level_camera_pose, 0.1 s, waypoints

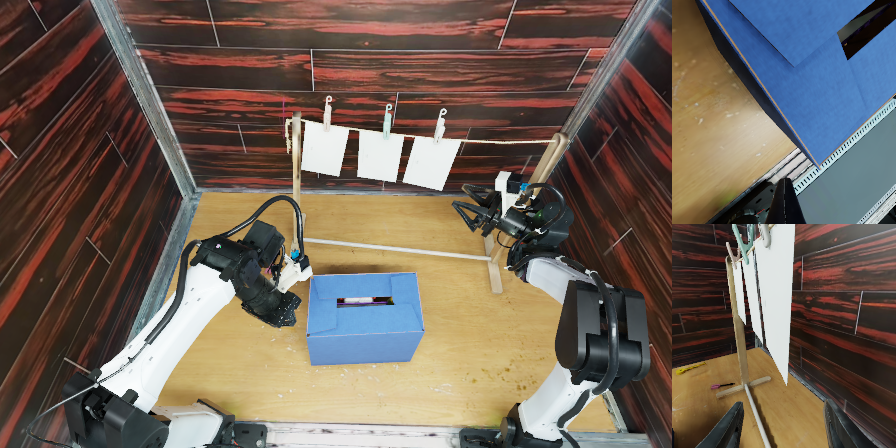R 289 591 554, -83 -11 55, 55 2 83, 60. L -92 683 295, 40 92 -5, 78 -36 -51, 0. Camera 893, 0 78 63, 100 0 0
R572648389417489555555502583060 L477671324540592495578464449000

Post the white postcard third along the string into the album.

R571648390414489550550504587060 L477671324539592495578464449000
